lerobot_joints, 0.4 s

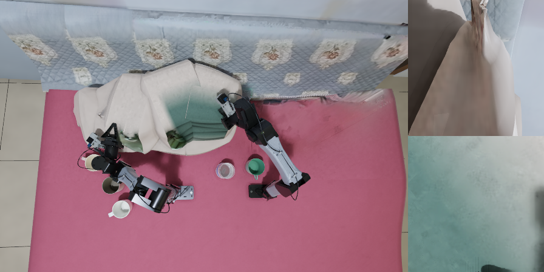R joints 36 102 111 -56 -8 -6, 371 44 283, 47 50 -73, 71 -70 -3, 0. L joints 62 96 42 49 71 -92, 310 505 204, 99 -14 -3, 4 10 99, 58. Camera 117 200 1220, 15 -9 -98, -1 -100 9
{"right_j1.pos": 35.9, "right_j2.pos": 102.3, "right_j3.pos": 110.8, "right_j4.pos": -55.7, "right_j5.pos": -7.7, "right_j6.pos": -5.7, "right_grip.pos": 0, "left_j1.pos": 62.5, "left_j2.pos": 95.9, "left_j3.pos": 41.7, "left_j4.pos": 49.4, "left_j5.pos": 70.7, "left_j6.pos": -91.6, "left_grip.pos": 63}

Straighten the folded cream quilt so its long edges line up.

{"right_j1.pos": 35.0, "right_j2.pos": 103.8, "right_j3.pos": 109.4, "right_j4.pos": -57.3, "right_j5.pos": -4.7, "right_j6.pos": -5.5, "right_grip.pos": 0, "left_j1.pos": 67.9, "left_j2.pos": 97.7, "left_j3.pos": 47.3, "left_j4.pos": 51.7, "left_j5.pos": 65.6, "left_j6.pos": -99.9, "left_grip.pos": 27}
